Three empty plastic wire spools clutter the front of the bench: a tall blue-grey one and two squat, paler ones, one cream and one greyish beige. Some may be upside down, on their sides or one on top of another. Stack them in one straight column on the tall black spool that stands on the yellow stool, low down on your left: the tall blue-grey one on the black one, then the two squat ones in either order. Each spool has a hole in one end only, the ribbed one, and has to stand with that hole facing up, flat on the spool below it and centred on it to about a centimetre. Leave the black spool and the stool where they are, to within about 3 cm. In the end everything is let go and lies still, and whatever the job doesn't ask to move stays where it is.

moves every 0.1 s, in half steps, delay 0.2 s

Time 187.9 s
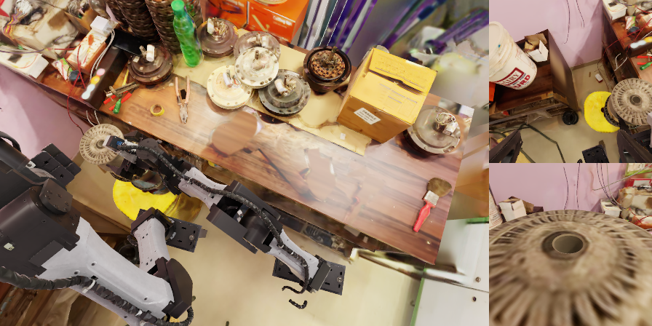C574 R407673309407522531532500595092 L400614276430564530557526578093

R519480495
R522476498
R523474500502500506500
R524470504502500508500
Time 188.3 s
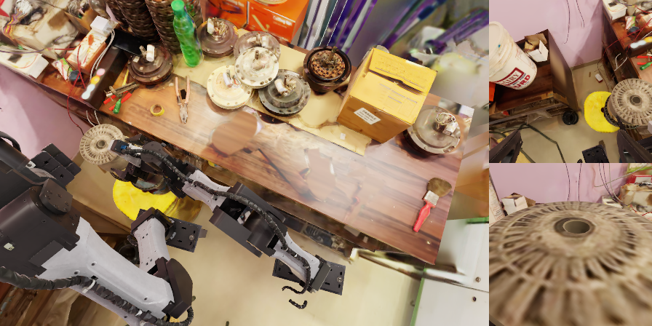C574 R410674306408524530531500595092 L400614276430564530557526578093

R524466506502502508500
R526462504501502510500
R523454502501500512500
R521434501502500516500
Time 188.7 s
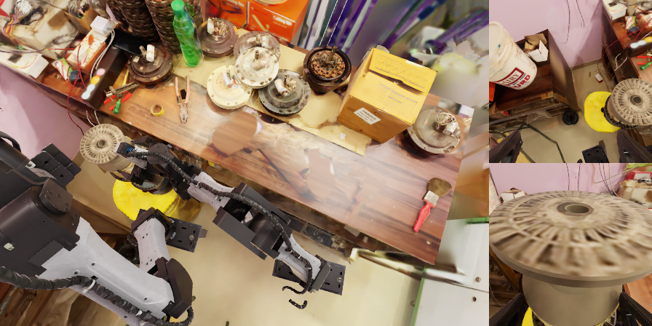C574 R415678306409528531532499595093 L400614276430564530557526578093

R518410506507500521500
R518398506508500525500
R516398504510498524500
R508406506508498525500
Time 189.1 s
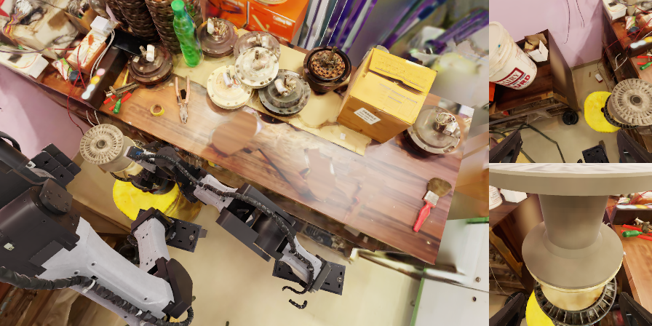C574 R420681304410532531532500595093 L400614276430564530557526578093

R504408507510498524500
R504410507511498526500
R505408505511498526500
R502404508511500526500
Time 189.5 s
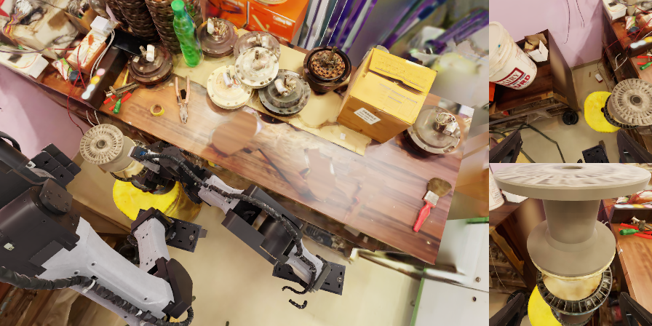C574 R423680303411533530532501595093 L400614276430564530557526578093

R500400508513500528500
R502400508513500528500
R501404510513500528500
R497406513513500526500
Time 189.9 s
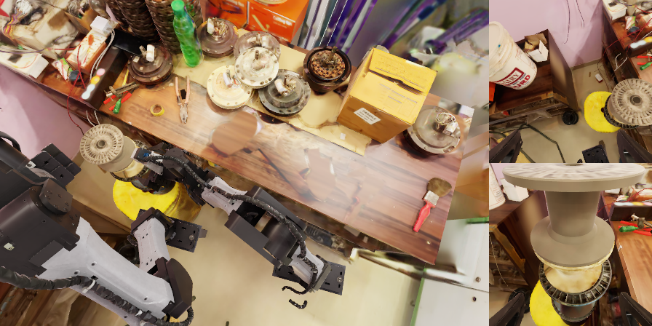C574 R425680302410533530532501595093 L400614276430564530557526578093

R491406515513498526500
R489408513511498526500
R489410513511498526500
R489410513513498526500
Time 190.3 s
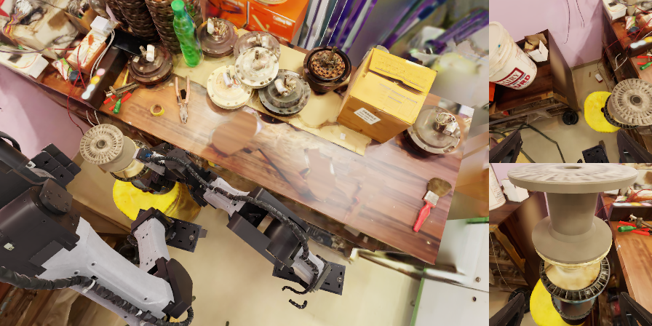C574 R426679302410533530532501595093 L400614276430564530557526578093

R489416513512500524500
R490430511509500520500
R489454507506500515500
R493476504502500508500
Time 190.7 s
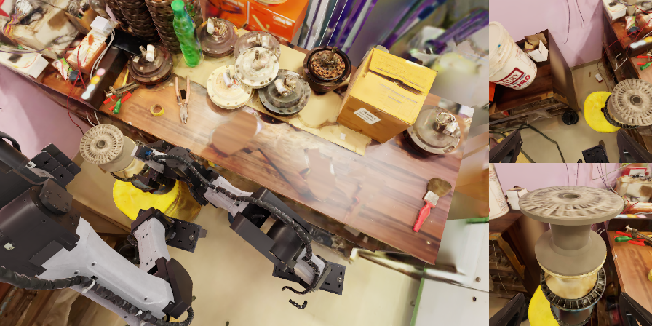C574 R425671303408524531532500595093 L400614276430564530557526578093

R499496502
R501504502
R501506502
R501508502
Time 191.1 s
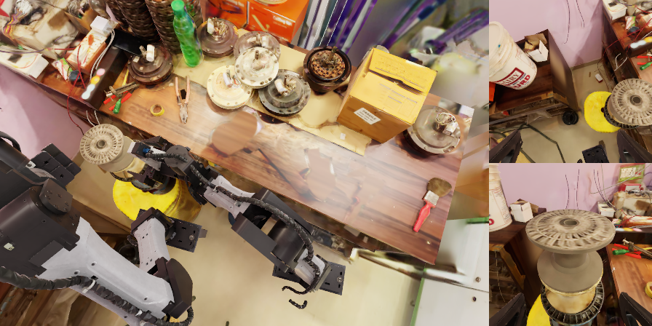C574 R424667303407520531532500595093 L400614276430564530557526578093

R500506500
R500506500
R500508500
R500508500
R500508500
R500508500
R500508500
R500506500
R500506500
R500506500
R500504500
hold
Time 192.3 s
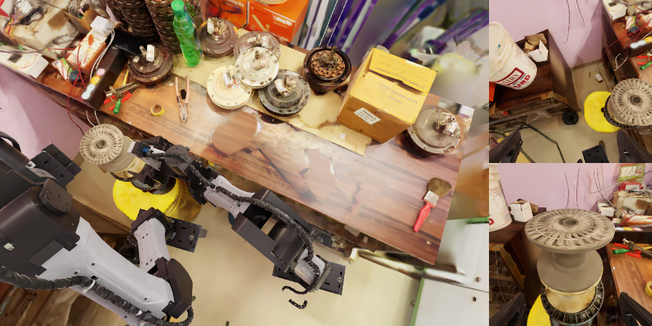C574 R424668303407520531532500595093 L400614276430564530557526578093

hold
hold
hold
hold
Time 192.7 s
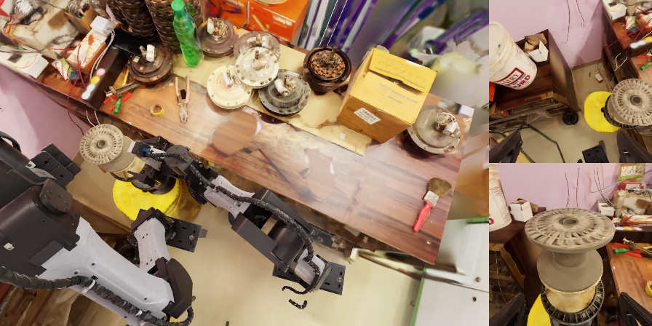C574 R424668303407521531532500595093 L400614276430564530557526578093

done
